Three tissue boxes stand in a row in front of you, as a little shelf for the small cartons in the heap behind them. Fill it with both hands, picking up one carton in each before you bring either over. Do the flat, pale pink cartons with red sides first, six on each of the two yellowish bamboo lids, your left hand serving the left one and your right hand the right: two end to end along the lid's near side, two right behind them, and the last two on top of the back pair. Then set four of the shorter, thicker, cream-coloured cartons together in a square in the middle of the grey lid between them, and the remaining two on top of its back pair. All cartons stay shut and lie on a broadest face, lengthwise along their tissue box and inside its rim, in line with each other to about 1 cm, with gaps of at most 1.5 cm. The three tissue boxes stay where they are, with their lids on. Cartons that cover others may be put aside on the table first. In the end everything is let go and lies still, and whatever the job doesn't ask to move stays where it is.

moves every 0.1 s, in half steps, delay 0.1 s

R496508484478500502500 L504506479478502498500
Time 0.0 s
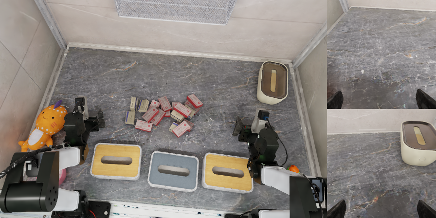C563 R593709343510538592599504487094 L431715355494549587600500507094

R491518471456498503500 L506510459454504499500
R469490473446496504494 L528476461444508500493
R446470482442494504494 L549450469439512498493
R415478479428492506490 L583456463428518502488
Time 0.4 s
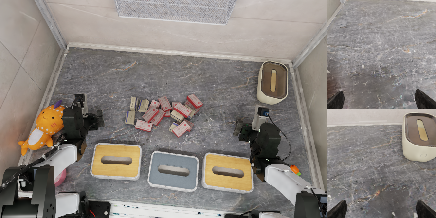C563 R588703343506551586599503490089 L435708355497561579600501503088

R404496470416494503493 L599476449412520503492
R396512463403496500489 L615496442400520508487
R393526459397498495492 L616508439393520513491
R391530459396498491489 L621510445399518519487
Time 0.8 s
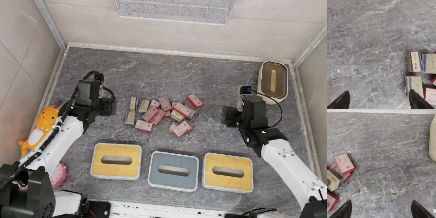C563 R568695348497577564600504499075 L457698358507585553599500487072

R393522459400498488492 L624500455408516520492
R399514460412498485491 L615490470429512516492
R403508460420498486494 L605484481447508512495
R408504471439498490494 L551492468461502510500
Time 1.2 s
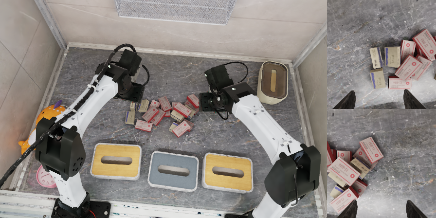C563 R546695353498595532600501504062 L481695362506597525597500475060

R412498489453498495500 L510500461471498509500
R453502477465502496500 L483506454477496508500
R488508463473502493500 L482506466483496506500
R517512448475504491500 L488502477488496505500
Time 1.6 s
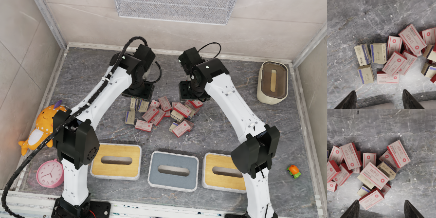C563 R533694357496598521600503506059 L485695359505599516597500474060

R516508460481504492500 L488502483490498503500
R509506473487502495500 L491500487492498503500
R508504477489502495500 L495500494
R504504483492502497500
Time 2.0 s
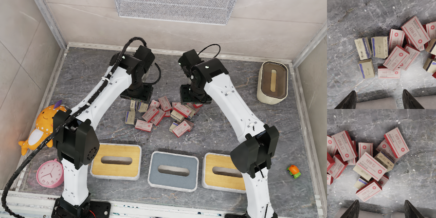C563 R534694353498599515600501505059 L483695357503599513597501475060

R503502490494502499500
R500502496 L498504502
R498504500
R498506502
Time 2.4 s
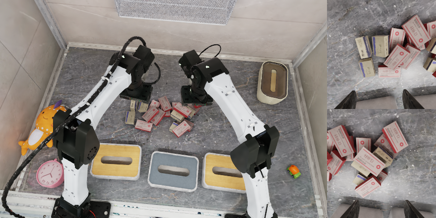C563 R535694351499599513600500504059 L483695357502599512597501475060

R498504502
hold
hold
hold
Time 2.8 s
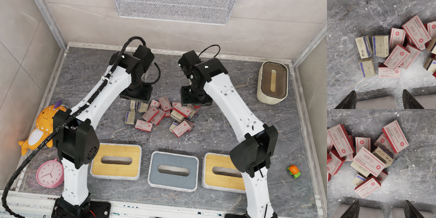C563 R535695352499599512600500504059 L483695357503599512597501475060

hold
R486510505501470510500 L501512508498472500500
R473522511502440518500 L501524514494442501500
R476536519502402522518 L502536522492404501525
R481536526505374526518 L502540520490378499525
R486530540509374525510 L498538518488360499514
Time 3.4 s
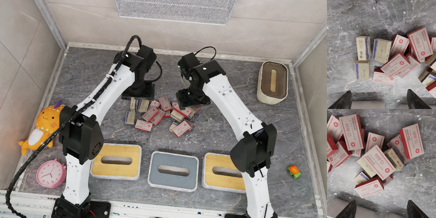C563 R531699352487599508592509538077 L485700360500600508599499511084

R485536544508382523500 L496532515488352499500
R483528530508416517500 L494532515488348499500
R489512507503446510500 L491536511488344497500
R497498490501470506500 L491536509487360495500
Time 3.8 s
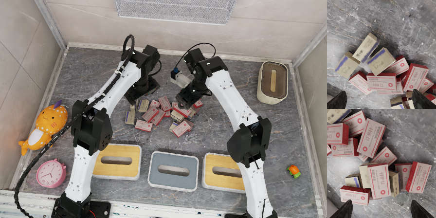C563 R530705359477597503566513574077 L486707365499600503568499573084

R499492494501484506500 L493534507489378495500
R502496496500490504500 L494520501492418497500
R502496496498492504500 L498508496494450499500
R502498496 L499500494498474500500
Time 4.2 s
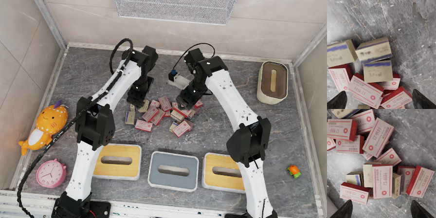C563 R529704358475597502561514578077 L485711367500600499527501596085

R504498498 L497498494498486502500
R504498500 L497500492498494502500
R504498502 L497498492
L497500492
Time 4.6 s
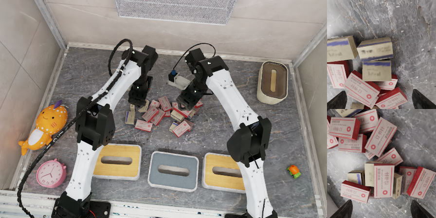C563 R529704358474597501560515579077 L485711367501600499521500598085

L497500492
L497500492
L495500492
L495498494
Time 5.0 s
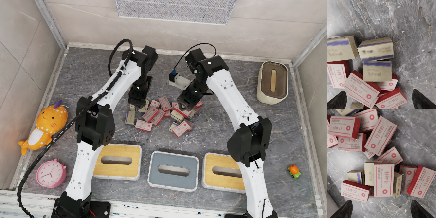C563 R529704358474597501560515579077 L485711367501600499521501598085

L498496496
L498494498
L498494500
L498494500
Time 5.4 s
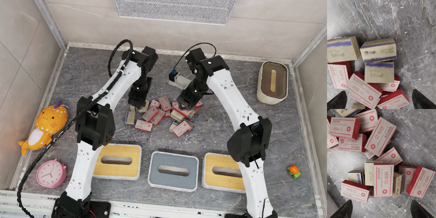C563 R529704358474597501560515579077 L485712366500600498521502598085

L498494500
L498494500
L498494500
L500496500
L500494502
L500494502
L500494502
L500494502
L502494502
L502496500
hold
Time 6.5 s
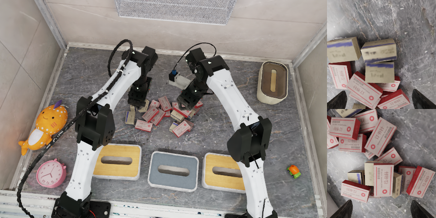C563 R529704358474597501560515579077 L485711366500600498521502598085

hold
hold
hold
hold
R504506502498500500488 L503512506500500500490
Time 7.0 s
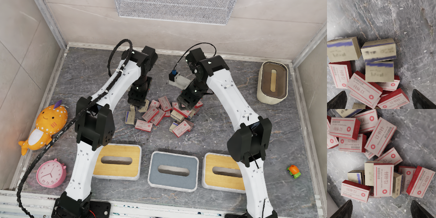C563 R529704358474597501560515579077 L485711366500600498521502598085

R508512503496500502488 L505522512502500498490
R512524499488498505493 L505540510502500500495
R516534496481498506500 L505558508
R511546491479496506500 L504564504
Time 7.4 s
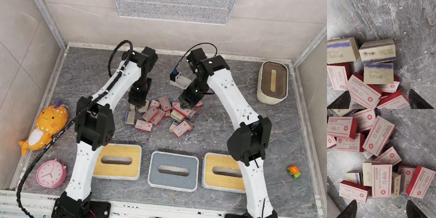C563 R531706359473596498561518577065 L484715366499600497521503598076

R504552483476494505500 L505556510
R497548474478494504500 L505544514506500497500
R490542477484494504500 L505534514506500497500
R490532479488494503500 L505524514506500497500
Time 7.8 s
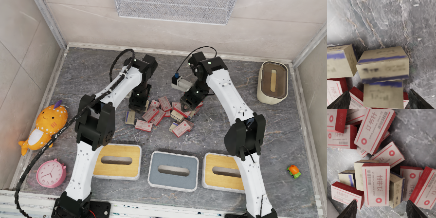C563 R532714358472595489560526575065 L484722365499600497521503598076

R492530479492494503500 L505520510
R492524485494496503500 L505514510
R493518489 L503512508
R490498499502496504500 L503510506
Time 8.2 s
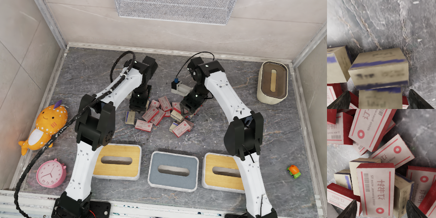C563 R532719356473595484561530574065 L484724366500600498521502598076

R490498499502496504500 L502510504
R491498495 L502510504502500500489
R491498495 L500508504502500500489
R493496493 L500506504500500500494
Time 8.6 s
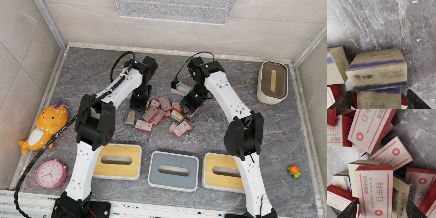C563 R532719356472595485560529574065 L484724366500600499521502598065

R493496493 L500504502
R493496493 L502504502
R493492495 L502504502
R494490497 L502504502500500500470
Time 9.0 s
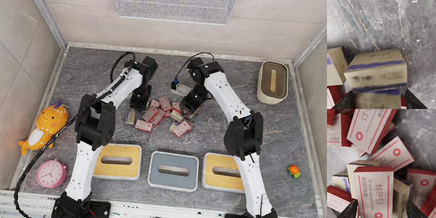C563 R532720356472595484560530574065 L485725366500600499521501598065

R494488499 L500504502500500500470
R496488498 L500504502500500500484
R496488498 L500504502500500500484
R498488500 L502504500500500500484
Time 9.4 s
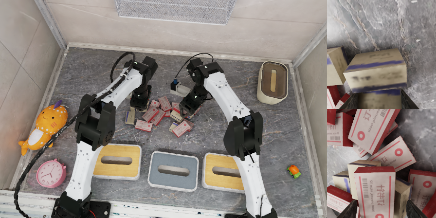C563 R531720355472595484559530575065 L485725366500600499521501598051

R498490500502500502486 L495486486494500503490
R500492500502500502486 L487468471486500505490
R502496502500500500463 L483424494499510510490
R502500502500500500469 L484390520512522515490
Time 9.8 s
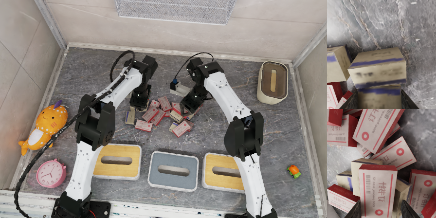C563 R531718355471594485558530575040 L484720366499600498522502598051

R502488504502500500482 L464378544535560523490
R502472502502500500482 L443388550548596533490
R504446500506500501482 L415436533549616547490
R506426497510498501490 L406452540557624548490
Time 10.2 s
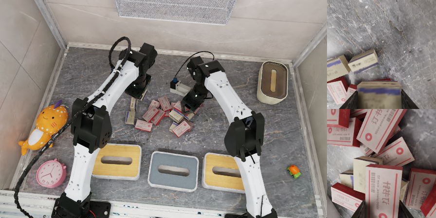C563 R530715356470595486558529576040 L479706371491598518556490582051

R526424481512486495490 L396478541559622544490
R541418472515474490490 L396496543559622540490
R563436451519466486490 L406536526542610534490
R581462431520462482490 L419564513527600529490
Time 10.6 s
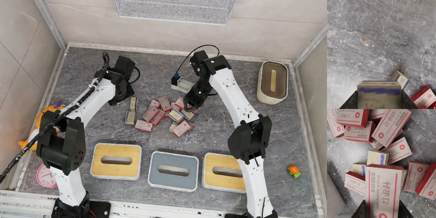C563 R533703352472595490550524583040 L458711367489592538592495538051

R602490415522456480490 L462540520522570518490
R606498422530452483490 L497508528521546508490
R615504426533450485490 L518474540522528500490
R619504425535450486490 L522470534520518496490
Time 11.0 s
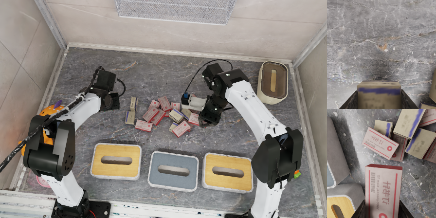C563 R548701331481598490531516594040 L450719367492590542599503513051

R602502441531456489490 L518476522514510495490
R586500455527464491490 L516476516513506493490
R553502488519476494490 L511480513511504493490
R531508505509486493490 L509484507508502495490
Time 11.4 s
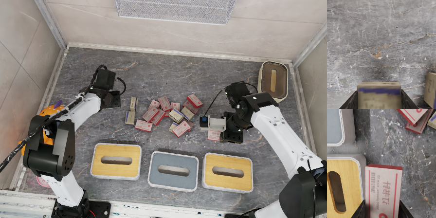C563 R562699319484599500514502599040 L452716369495588547600501509051

R516512514505492493490 L504494502
R513514513501498494490 L502506496
R515514510499500494490 L499508494
R515514506497502494490 L499508494
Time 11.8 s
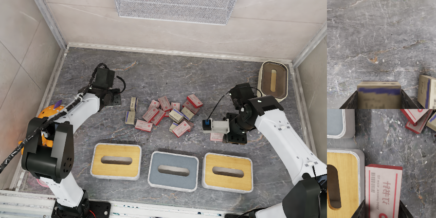C563 R562698320484599503509499600040 L452715370497587549600499508051

R513514505497502494490 L500506496
R508512503 L500504496
R506510501 L500504498
R504506500 L498504498
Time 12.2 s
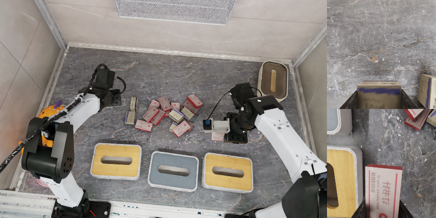C563 R563700321486599502510499600040 L453715370497587549600499508051

L498504498
L498502498
hold
L498504498
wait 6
L500514502
L500528504502500500490
L500542504
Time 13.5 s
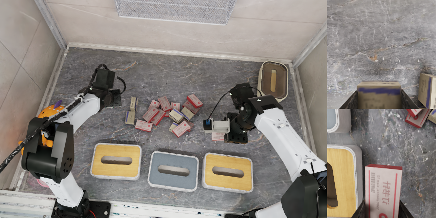C563 R564700321487599502510500599040 L452716369497587548600499508051

L501550506
L501544510
L501532514
L502518516
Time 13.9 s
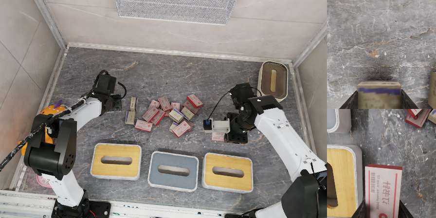C563 R564700321487599502510500599040 L452724368496588547600500508051

L502510516
L501506514
L501506512
L501506508500500502514
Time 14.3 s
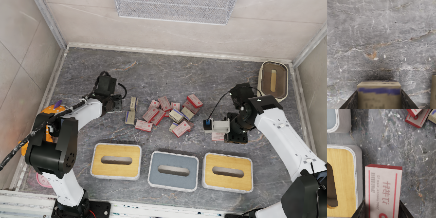C563 R564700321487599502510500599040 L452724369497587549600499508051

L501508508500500502514
L501506508500500502512
L501502508
L501496508
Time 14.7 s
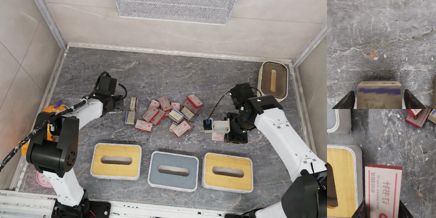C563 R564700321487599502510500599040 L452726369496588548600500508064

L501494508
L505476489496502498500
L507462469490502497500
L531430450483522490500
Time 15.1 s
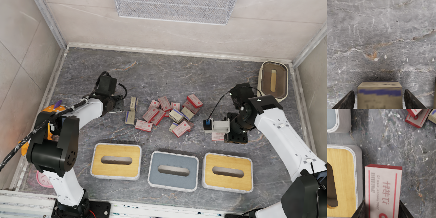C563 R564700321487599502510500599040 L452725368496588546600501508064

L556400438480540480500
L596404434471574475511
L625430424461602476511
L649468426454618483505
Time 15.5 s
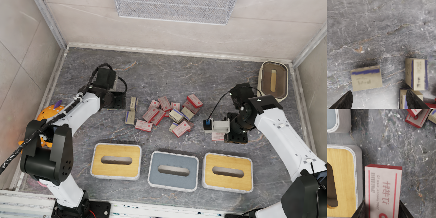C563 R564700321487599502510500599040 L463710365514591539598493483075

L659496429451626489500
L644508435457608492500
L622504437465588492500
L568496441475554493500
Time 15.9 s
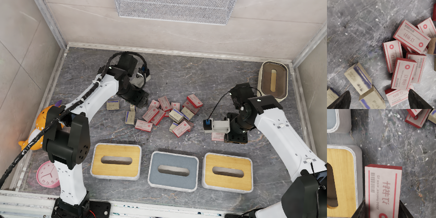C563 R564700321487599502510500599040 L488709362530595512575484436075

L529492453481530494500
L502496460483514496500
L497498472488508497500
L500496478489506495500
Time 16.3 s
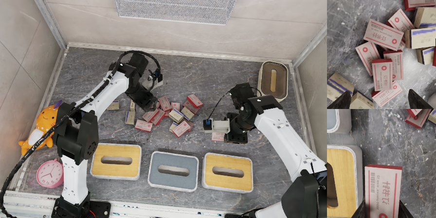C563 R564700321487599502510500599040 L492709359532595504567481428075

L500496482491504495500
L501496486491502495500
L499496492496500496500
L500498496
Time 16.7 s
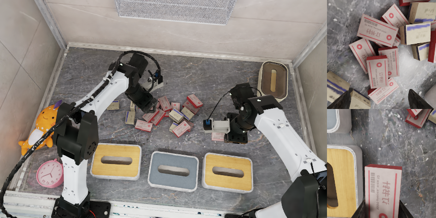C563 R564700321487599502510500599040 L492708356533594500565477427075

hold
hold
hold
hold
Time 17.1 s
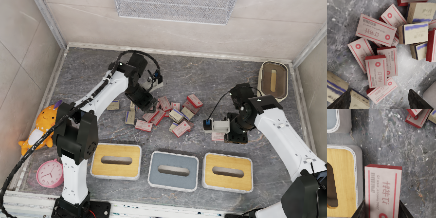C563 R564700321487599502510500599040 L492708356534594500565476427075

L498510498500498504490
L498520498501496506490
L500540496499494510495
L503558494499492512500
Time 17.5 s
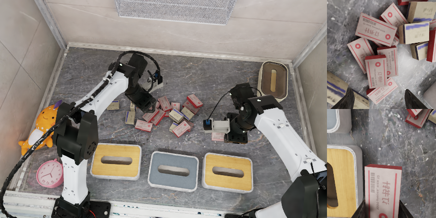C563 R564700321487599502510500599040 L492710356533594499565476428065

L504566498499492514500
L510570499499494512500
L512562503501496510500
L508554503503496510500
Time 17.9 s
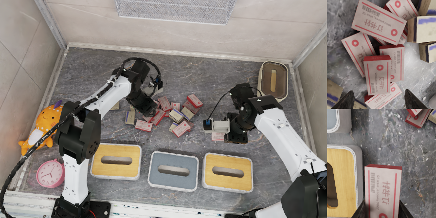C563 R564700321487599502510500599040 L492718355530595499568478430065

L506540503503496508500
L506532503503498506500
L504526502501498506500
L502524500501498506500
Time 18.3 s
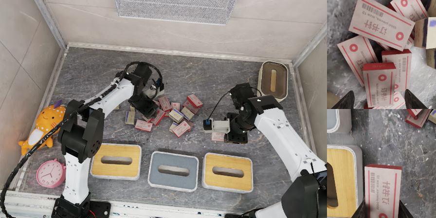C563 R564700321487599502510500599040 L493721356529596500569479430065

L500522496499498506500
L500520496499498506500
L500520496499498506500
L500520496499500506500
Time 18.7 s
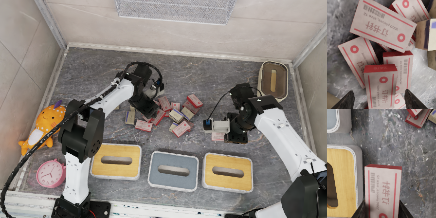C563 R564700321487599502510500599040 L493721356529596501569479431065

L499518494499500506486
L500512496498500504486
L500504498500500502493
hold
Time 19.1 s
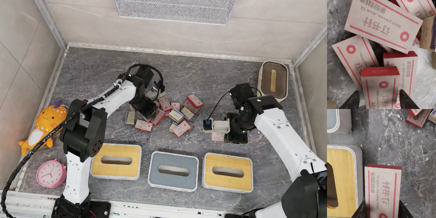C563 R564700321487599502510500599040 L493724355527596500570481431052

hold
hold
L500500500500500500470
L500500500500500500470
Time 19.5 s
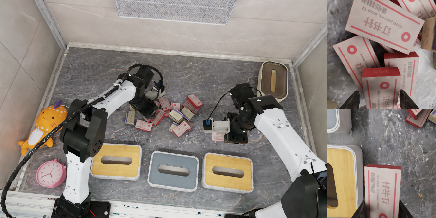C563 R564700321487599502510500599040 L493724355527596500570481431038

L500498500500500500484
L500498500500500500485
L500500500500500500485
hold
L492482485494500503490
L487468471487500507490
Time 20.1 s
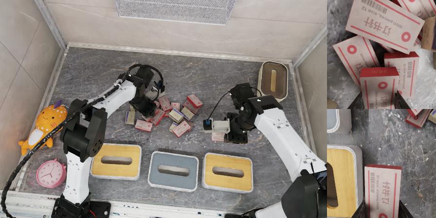C563 R564700321487599502510500599040 L493724355526596500570481431037

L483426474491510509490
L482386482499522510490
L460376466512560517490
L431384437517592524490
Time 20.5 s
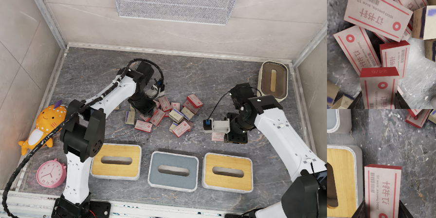C563 R564700321487599502510500599040 L491715354521598496565483426037

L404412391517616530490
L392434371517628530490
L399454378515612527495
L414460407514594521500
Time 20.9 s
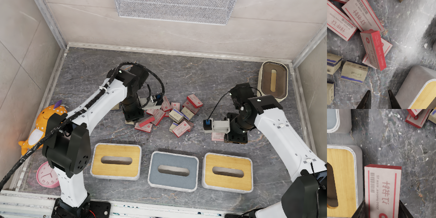C563 R564700321487599502510500599040 L477704335505600496518495402023

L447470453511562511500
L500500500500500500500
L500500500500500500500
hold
